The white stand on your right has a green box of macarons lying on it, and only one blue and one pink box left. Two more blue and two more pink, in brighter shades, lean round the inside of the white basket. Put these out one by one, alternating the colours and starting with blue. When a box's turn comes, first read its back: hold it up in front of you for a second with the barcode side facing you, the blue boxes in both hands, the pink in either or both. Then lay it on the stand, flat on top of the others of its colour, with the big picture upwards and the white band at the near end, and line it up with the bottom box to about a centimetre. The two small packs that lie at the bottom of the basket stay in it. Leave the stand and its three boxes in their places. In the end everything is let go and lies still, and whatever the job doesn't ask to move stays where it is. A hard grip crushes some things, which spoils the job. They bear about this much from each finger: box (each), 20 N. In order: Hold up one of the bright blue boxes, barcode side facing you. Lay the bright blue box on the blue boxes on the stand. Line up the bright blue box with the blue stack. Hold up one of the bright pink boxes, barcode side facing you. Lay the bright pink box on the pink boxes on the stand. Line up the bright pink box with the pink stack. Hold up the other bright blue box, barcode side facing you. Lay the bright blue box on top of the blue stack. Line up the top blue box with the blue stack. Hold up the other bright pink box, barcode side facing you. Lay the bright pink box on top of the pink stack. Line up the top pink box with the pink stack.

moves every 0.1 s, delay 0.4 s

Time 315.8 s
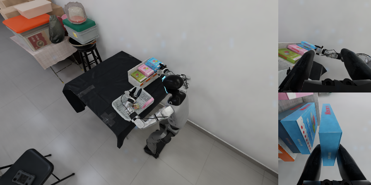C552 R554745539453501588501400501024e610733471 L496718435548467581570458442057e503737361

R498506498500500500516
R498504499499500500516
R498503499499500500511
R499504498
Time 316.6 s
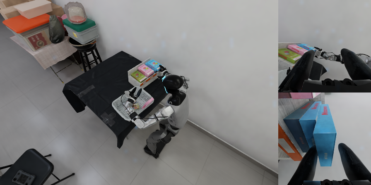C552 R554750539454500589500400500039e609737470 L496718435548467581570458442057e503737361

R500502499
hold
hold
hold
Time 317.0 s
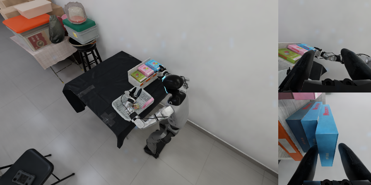C552 R554751539454501589500400501039e609737470 L496718435548467581570458442057e502736361

hold
R507501493 L504504502494501504500
R514501485 L509507504488502507500
R518496481 L517514506478504514500
R517490481 L522519507471505519500
R509491488490499516500 L525526505467505525500
R501491495479498530500 L527530503466504528500
R496491501468497545517 L526533498468503532500
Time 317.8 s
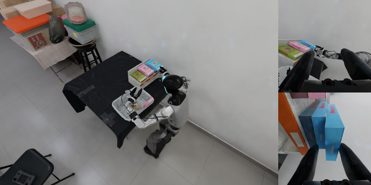C552 R558754534454504589498400503039e613736468 L499720436551480584572457446057e501733361

R496494501463496551517 L525534494470504534500
R498494502460496554511 L521534489474505537500
R498493502459496555500 L519534486477506538500
R499493503461497552500 L515533481481508540500
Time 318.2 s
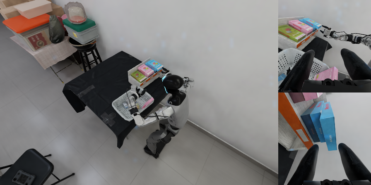C552 R560753531451510587524406524046e618737464 L508727438554529579583465456057e499723361

R498493502463497549500 L514531479484511540500
R497494505474498535500 L511528479487514538500
R495496507482498523500e487510503 L509525480489515535500
R490497511492499511500e484505508 L504520483492513529500
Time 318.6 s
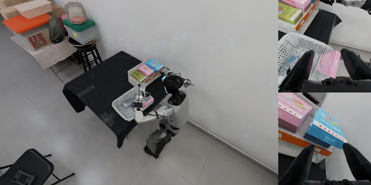C552 R559753531440517578567459561056e618743460 L517737434537570561588494454057e498715365

R487498514496500505500 L503516486494512523500e501485509
R486498515 L501511490496508515500e502484503
R486499513 L501508492496506509500
R490501509 L501506496497503503500
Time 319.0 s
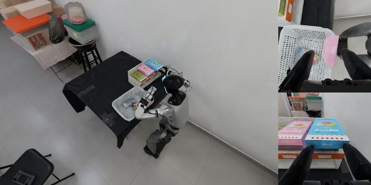C552 R557751533433514573573499568057e613747461 L522745427513587547574523436057e497709369

R492501506 L500503499
R495500503 L498500502
R497498501 L498499503e502493498
R505496494 L498499503e503491497
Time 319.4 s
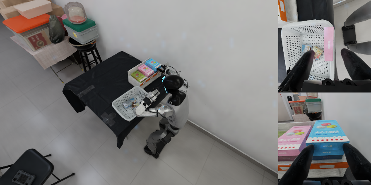C552 R552751538433514573574502568057e608747464 L523748423504591542563530429057e498706371

R511493488 L498500503
R514484483
R513475482
R510474485
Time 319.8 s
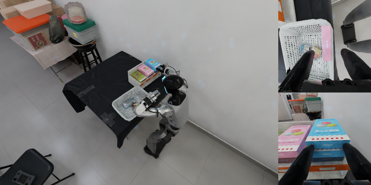C552 R552752538433516573574501568057e608747464 L522748424502590543562532428057e498705371

R507475489 Le503491496
R502482494 Le503491496
R500489497
R499495499 L501502499
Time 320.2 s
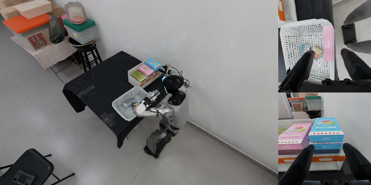C552 R558748532433516573574500568057e614746461 L522748424503591542563531429057e498703370

R500496500
R500497500
R500497500
hold
